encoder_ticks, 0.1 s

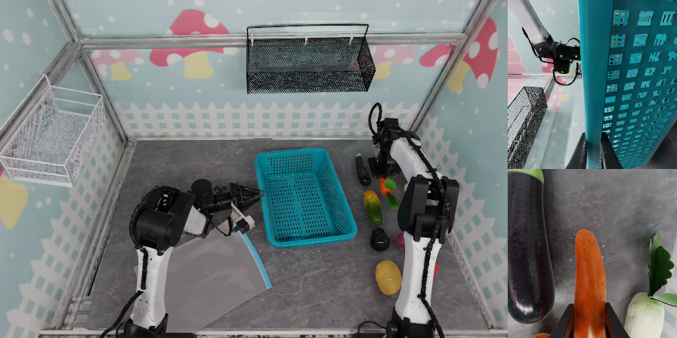R joints -6 135 120 -59 13 -10, 516 -395 61, 23 -26 -94, 2 -96 27, 27. L joints -17 128 54 75 61 90, 405 34 103, 23 -97 0, -1 0 -100, 12. Camera -121 48 887, 63 0 -78, 0 -100 0
1982,3588,3411,1380,2199,1932,27,1860,3510,2665,2896,2736,3069,12

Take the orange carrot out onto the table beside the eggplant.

1985,3610,3409,1383,2284,1932,21,1860,3510,2665,2896,2736,3069,2
